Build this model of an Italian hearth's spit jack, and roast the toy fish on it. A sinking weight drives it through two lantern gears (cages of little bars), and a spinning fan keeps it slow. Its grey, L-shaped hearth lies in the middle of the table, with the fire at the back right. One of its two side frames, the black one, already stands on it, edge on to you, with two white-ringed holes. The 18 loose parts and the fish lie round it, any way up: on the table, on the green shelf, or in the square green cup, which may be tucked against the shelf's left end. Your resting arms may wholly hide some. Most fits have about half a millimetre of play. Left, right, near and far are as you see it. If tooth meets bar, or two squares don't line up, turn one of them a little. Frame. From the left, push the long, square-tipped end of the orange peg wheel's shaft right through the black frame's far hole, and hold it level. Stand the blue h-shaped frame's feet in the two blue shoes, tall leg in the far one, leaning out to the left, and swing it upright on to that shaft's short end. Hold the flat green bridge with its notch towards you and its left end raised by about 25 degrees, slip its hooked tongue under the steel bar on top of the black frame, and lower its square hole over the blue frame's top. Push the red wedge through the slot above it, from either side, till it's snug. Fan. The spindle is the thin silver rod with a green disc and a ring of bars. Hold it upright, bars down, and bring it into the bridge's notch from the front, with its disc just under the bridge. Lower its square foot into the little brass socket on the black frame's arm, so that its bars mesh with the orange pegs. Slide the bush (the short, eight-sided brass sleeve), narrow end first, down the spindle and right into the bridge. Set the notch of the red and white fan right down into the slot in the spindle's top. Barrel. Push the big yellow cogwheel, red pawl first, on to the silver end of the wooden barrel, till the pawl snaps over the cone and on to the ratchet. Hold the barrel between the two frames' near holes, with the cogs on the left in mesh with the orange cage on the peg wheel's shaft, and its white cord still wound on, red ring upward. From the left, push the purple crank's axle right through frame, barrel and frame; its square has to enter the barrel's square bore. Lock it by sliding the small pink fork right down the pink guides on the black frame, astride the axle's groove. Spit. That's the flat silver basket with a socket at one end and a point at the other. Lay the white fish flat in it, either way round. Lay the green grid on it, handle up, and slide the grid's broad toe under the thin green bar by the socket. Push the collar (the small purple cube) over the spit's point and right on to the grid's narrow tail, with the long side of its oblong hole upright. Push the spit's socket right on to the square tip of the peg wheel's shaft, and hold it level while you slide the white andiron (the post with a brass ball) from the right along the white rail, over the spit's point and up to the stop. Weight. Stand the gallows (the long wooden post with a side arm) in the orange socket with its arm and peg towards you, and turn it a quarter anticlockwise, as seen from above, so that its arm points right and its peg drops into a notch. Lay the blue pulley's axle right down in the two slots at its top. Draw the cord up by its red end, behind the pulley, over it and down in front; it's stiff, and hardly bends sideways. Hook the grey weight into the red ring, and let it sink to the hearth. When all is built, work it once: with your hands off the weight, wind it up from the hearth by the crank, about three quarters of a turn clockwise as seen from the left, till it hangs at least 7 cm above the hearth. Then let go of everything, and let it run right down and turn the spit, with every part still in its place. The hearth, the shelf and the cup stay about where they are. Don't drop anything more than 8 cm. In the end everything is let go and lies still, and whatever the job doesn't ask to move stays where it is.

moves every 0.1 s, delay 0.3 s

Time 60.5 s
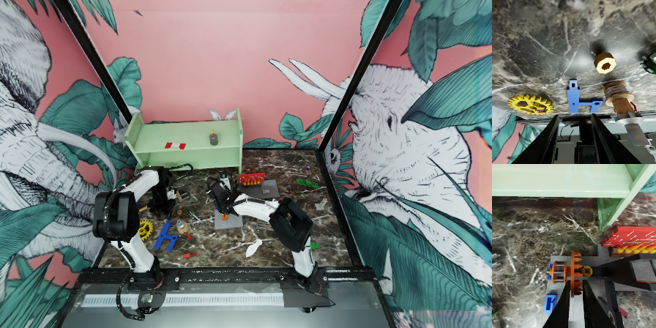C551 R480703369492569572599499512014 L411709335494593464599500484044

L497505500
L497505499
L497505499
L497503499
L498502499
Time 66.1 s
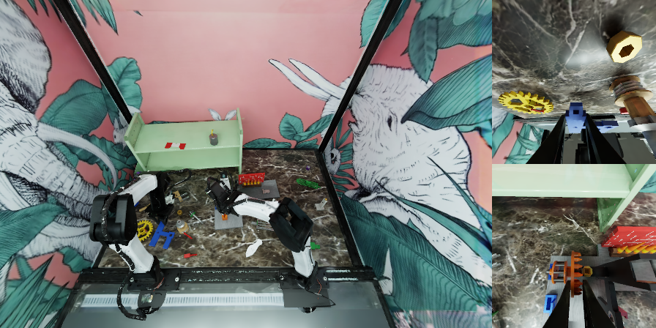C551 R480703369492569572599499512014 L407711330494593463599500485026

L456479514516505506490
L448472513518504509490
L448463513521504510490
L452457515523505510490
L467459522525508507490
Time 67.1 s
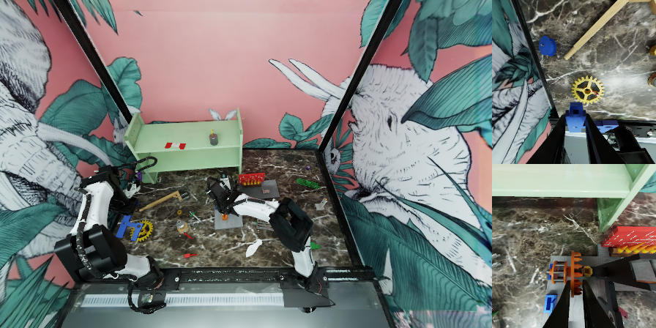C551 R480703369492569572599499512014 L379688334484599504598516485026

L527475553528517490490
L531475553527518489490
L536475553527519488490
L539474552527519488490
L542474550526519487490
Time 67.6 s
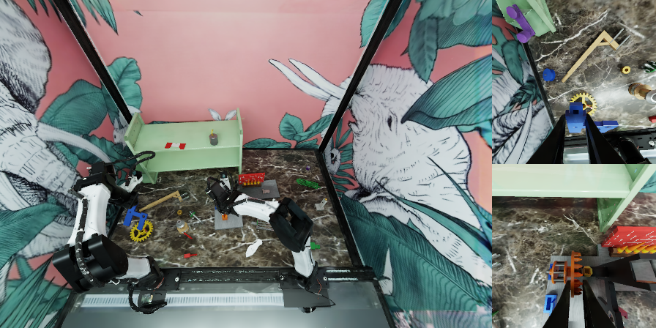C551 R480703369492569572599499512014 L385682343497596528596511474026

L543473548526520486490
L545473545525521485490
L546474543524521485490
L549476540523522484490
L550478538522522483490
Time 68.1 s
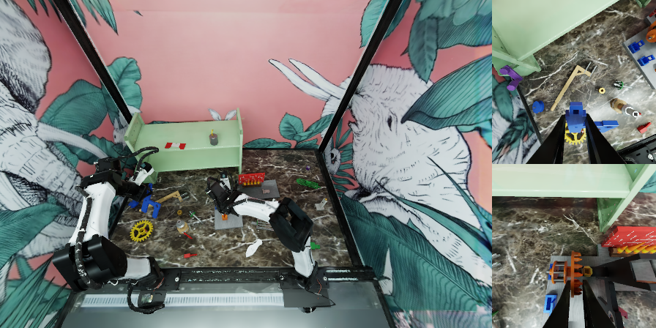C551 R480703369492569572599499512014 L399677354519588544590502457026

L550481535521523482490
L550483531520523482490
L551485527519523482490
L551486523518524481490
L551488519517524480490
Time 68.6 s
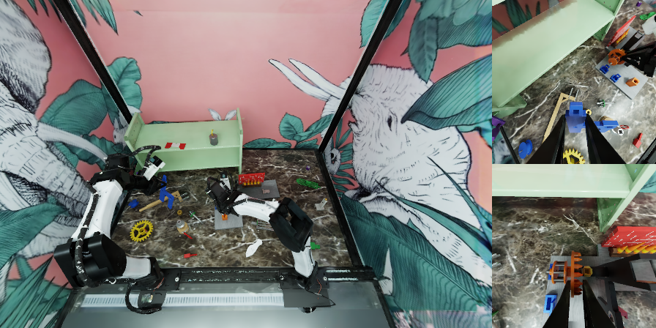C551 R480703369492569572599499512014 L415672362544575550578496438026

L550489517517524480490
L549492513516524480490
L549492510516525479490
L547495507516525479490
L546498504516525478490
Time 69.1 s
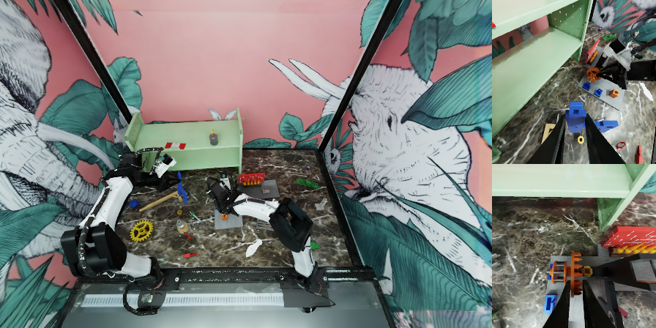C551 R480703369492569572599499512014 L432671366568559544560490421026

L543503502516524478490
L541507500516524477490
L535514500516522478490
L529517500516519480490
L523516500515516482490
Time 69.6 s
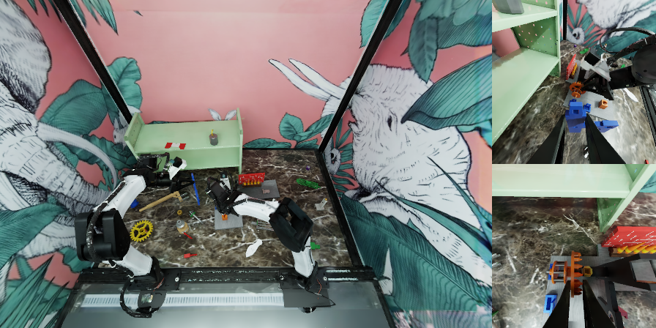C551 R480703369492569572599499512014 L448675366588539526534486407026

L518510500515513485490
L515505503514510487490
L513503504512508489490
L512503504511507490490
L512503504509506491490
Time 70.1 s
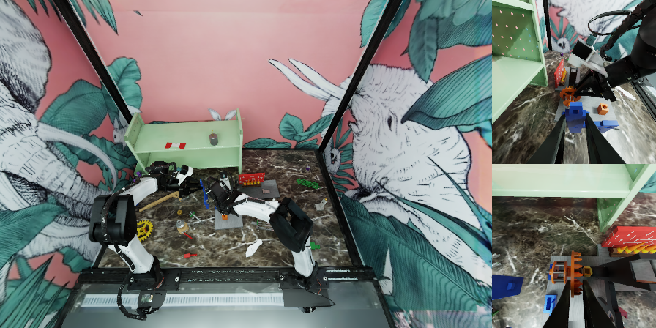C551 R480703369492569572599499512014 L454684366595527516520488403026

L511503502507506492490
L510503502506505492490
L510503502505505492490
L510503501505505493490
L510501500505506493490
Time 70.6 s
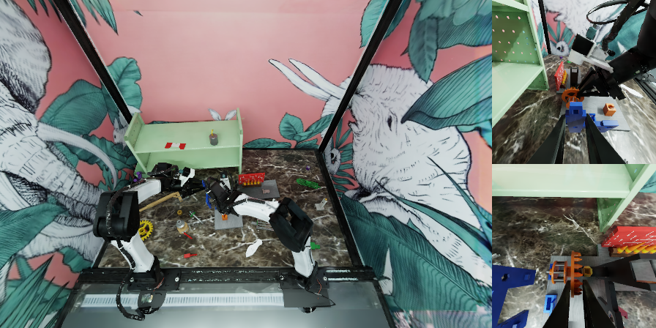C551 R480703369492569572599499512014 L456688368596523516517495402026

L508499499505506493490
L507497498504505493490
L507496498505505493490
L507495498505505493490
L507495497504505493490
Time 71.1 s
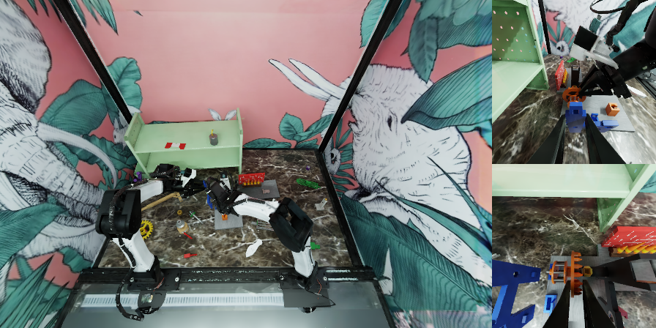C551 R480703369492569572599499512014 L457690369596522515517495402026

L506496497503505494490
L504497498502504495490
L502497499502502497490
L501497500503501499490
L500497501
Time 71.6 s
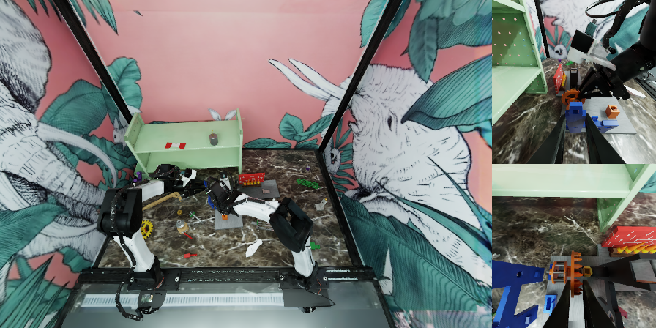C551 R480703369492569572599499512014 L458690368598517512513496401026

L500499500
hold
hold
L502501501
L503502502
L505503503
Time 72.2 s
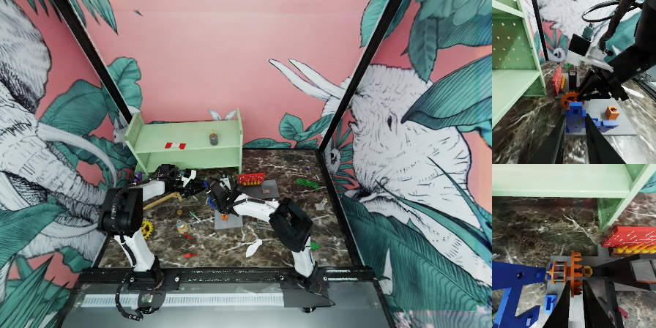C551 R480703369492569572599499512014 L458689368598516512512498401026

L505504504
L505506505500498500490
L505507506
L505508507
L505507508
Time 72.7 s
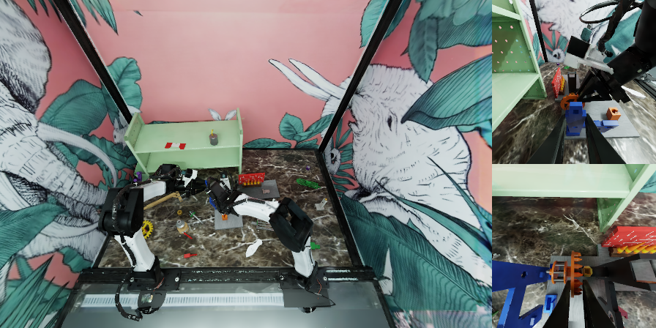C551 R480703369492569572599499512014 L460688368598515511511500401026

L503507507500497501490
L501508506499497502490
L499507506499497502490
L499507506499497502490
L499506506499497502490
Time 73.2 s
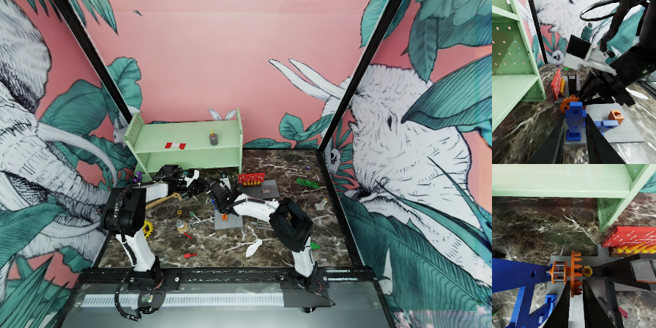C551 R480703369492569572599499512014 L462689369599513510510501401026

L499506506499497502490
L499506505499497503490
L499505503499498502490
L499503502
L499502501
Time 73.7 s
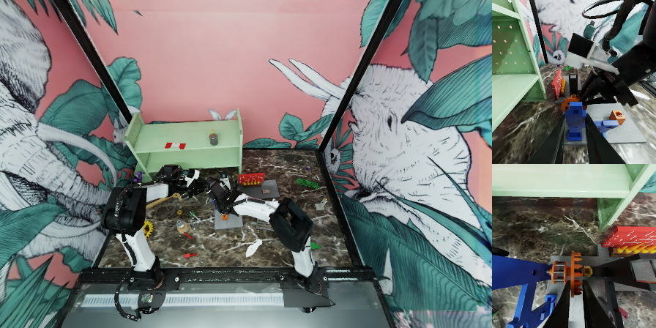C551 R480703369492569572599499512014 L462690370598513511511501401026

hold
hold
hold
hold
hold
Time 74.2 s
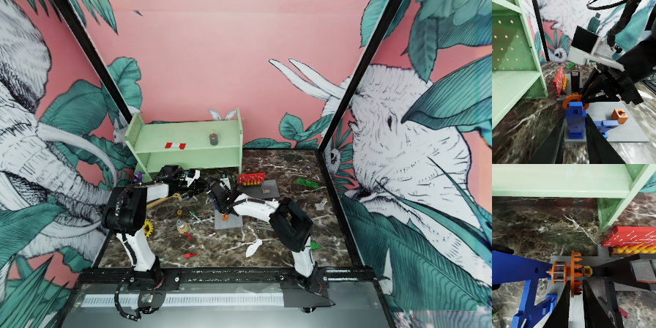C551 R480703369492569572599499512014 L462691370598515513513500401026

hold
hold
hold
L501500500
L501501500500500500490
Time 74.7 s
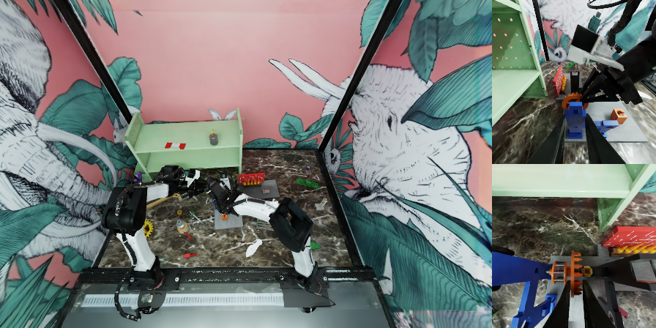C551 R480703369492569572599499512014 L462691370598515513513499401026

L500502500
L500503500
L500503500500500501490
L500504500
L500503500
L500502501
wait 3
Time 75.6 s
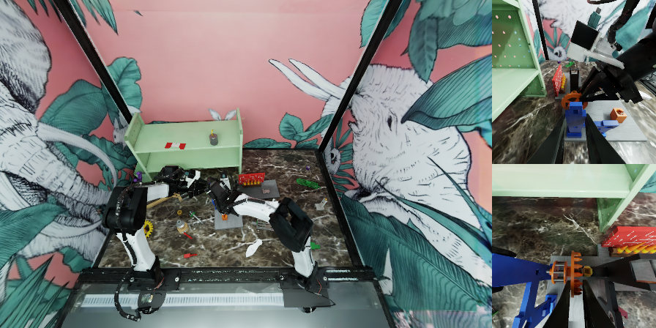C551 R480703369492569572599499512014 L462692370598516512513498401026

hold
L500502501
L500503501
L501506501499499501490
L501509501
L501510501
L501512500498499502490
L501510499
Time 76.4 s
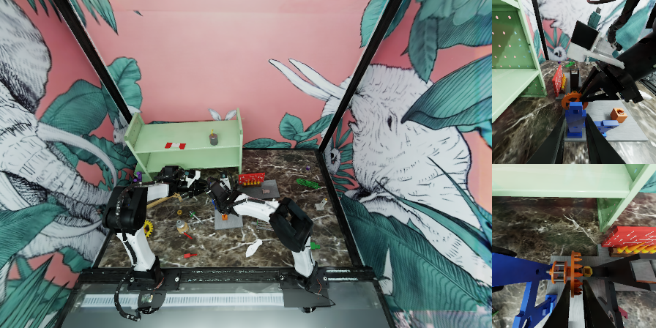C551 R480703369492569572599499512014 L462692370598516512513499401026

L500508499
L500511500498498502490
L499513500497497503490
L499514500497497503490
L498513500496497503490
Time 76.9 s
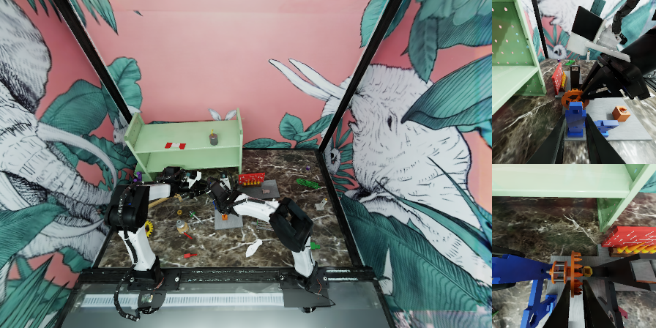C551 R480703369492569572599499512014 L463695370598517512512499401026

L498513499496497503490
L498510500497497502490
L497507500498497501490
L497506500498498501490
L498503499499498500490
L499500498499499500490
L499500498
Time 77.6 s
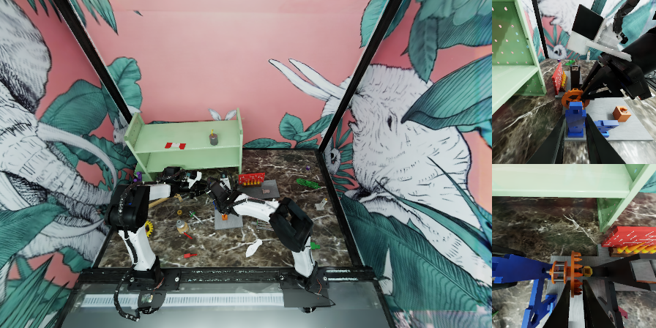C551 R480703369492569572599499512014 L463695371598516512513499401026

L499500498
L499501498
L499501498
L499500498
L499501498
L499501498
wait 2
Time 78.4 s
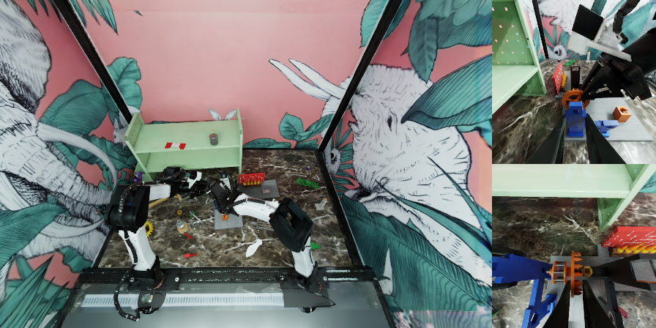C551 R480703369492569572599499512014 L463695371598516512513499401026

hold
hold
L501501499499500501490
L503501499499500503490
L505500499499500504490
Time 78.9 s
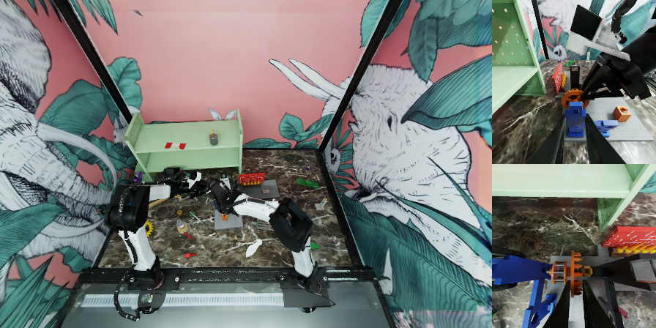C551 R480703369492569572599499512014 L463695370598516513513500401026

L505500500499500505490
L505500501499500506490
L505500501499500506490
L506500501499500507490
L506500501499500508490
L506500501499500508490
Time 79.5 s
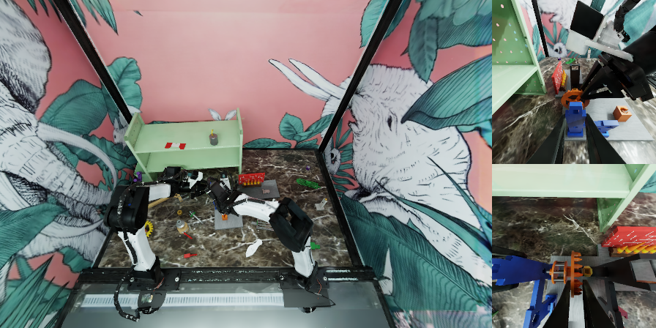C551 R480703369492569572599499512014 L464695370597520513513500401026

L506500501499500508490
L506501501499500508490
L507501501499500508490
L507501501499500508490
L507501501499500508490
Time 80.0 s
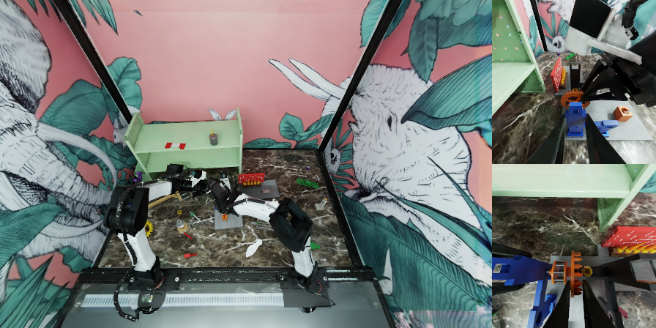C551 R480703369492569572599499512014 L466695371595527513513500401026

L508501501499500508490
L509501501499500509490
L507502501499500507490
L506502501499500505490
L504502501500500503490
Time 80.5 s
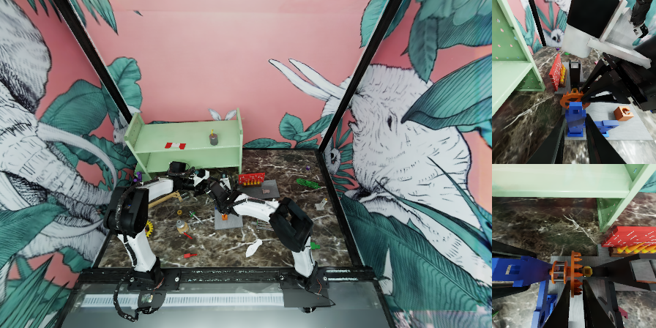C551 R480703369492569572599499512014 L467695371593535513513500401026

L504502501
L504502501
L504502501
L503501501
L503501501
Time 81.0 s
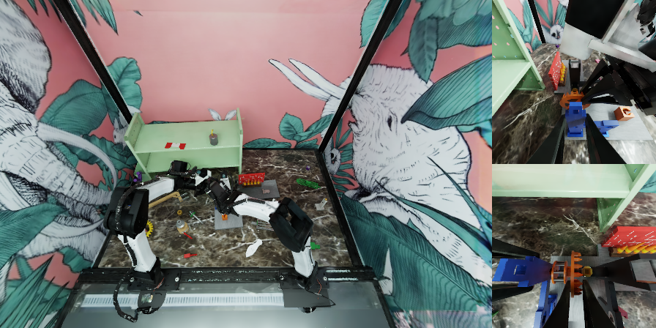C551 R480703369492569572599499512014 L468695371592538513514501401026

L503501501
L502501501
L502501501
L502501501
R503500502 L503501501
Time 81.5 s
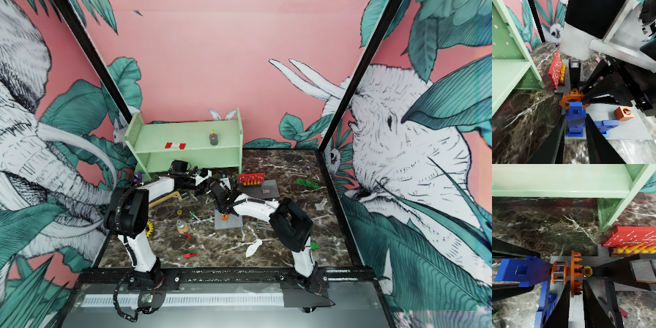C551 R480703369492569572599499512014 L468695371591539513514501401026

R505500504500501500490 L502501501
R504500503500501500514 L502501501
R504500503500501500512 L503501501
R504500503500501500510 L502501501
R500504500 L502501501
R499504499497499501500 L502501501
R499504499497499501500 L502501501
R499494494498499502500 L502501501
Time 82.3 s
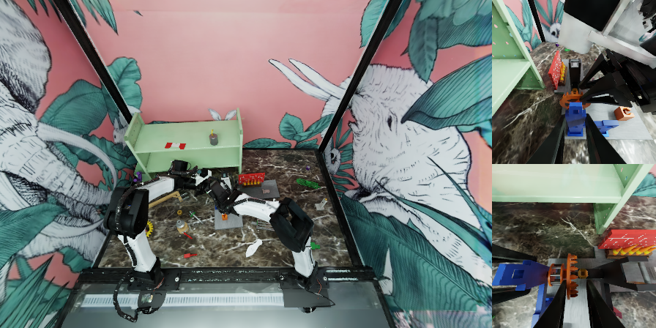C551 R481702370494567574600498510026 L468695371591539513514500401026

R498484489499498503500 L502501501
R500477479 L500500500
R502475470 L498499500500500499490
R514479473497500499500 L498499500500500499514
R524486478494501497500 L498499500500500499512
R532491487493503495500 L498499500500500499510
R538494494493503495500 L494492500502501497500
R541497498492503496500 L489488500502501496500
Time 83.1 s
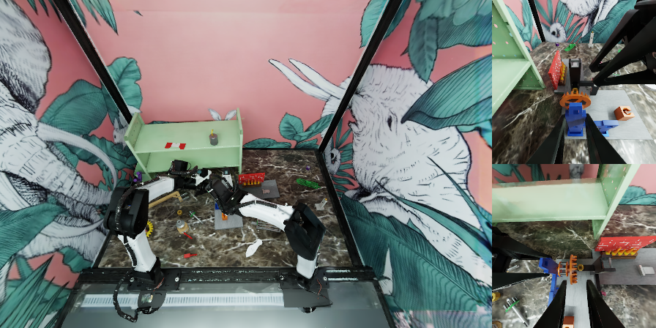C551 R483688365490564576599504510026 L468695371591540513514500401032

R539499499492502496500 L487485499503502496500
R537500498492500496500 L483481499504502496500
R535502497491499496500 L482476500505502495500
R534503497491498497500 L482473499506503494500
R534503497491498497500 L494460498509505495500
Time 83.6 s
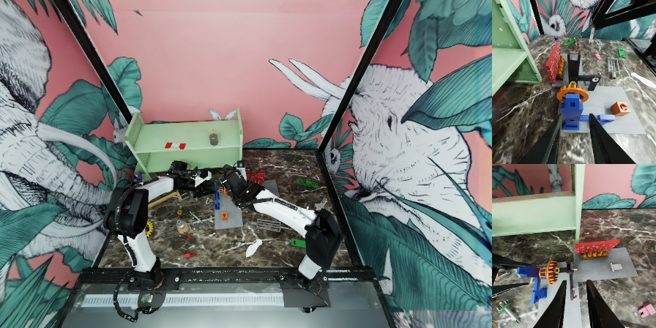C551 R499678367497565576600503501026 L466697369589543512515496401037

R533504495491498498500 L506449497512508497500
R531505494491497498500 L515442496514509498500
R531505493492497498500 L524444494514509499500
R532505493492497498500 L529453491512508500500
R531505492492497499500 L531460492510507501500
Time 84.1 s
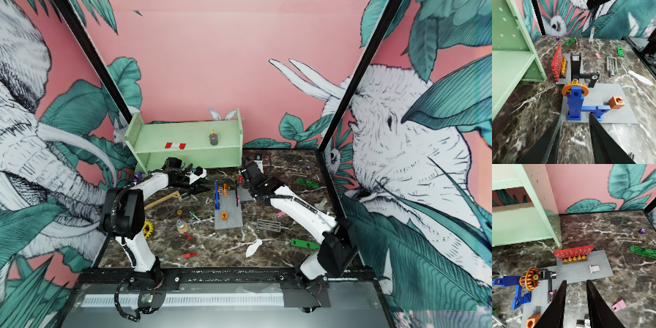C551 R516671370503566575600503494026 L462690370589544512514500401037

R531505491492497499500 L533464494509506501500
R530506489492497499500 L534464495509505501500
R529506488492497500500 L534465494509504501500
R528506487492497500500 L535467493508503500505
R528506486493497500500 L536468492507502499505
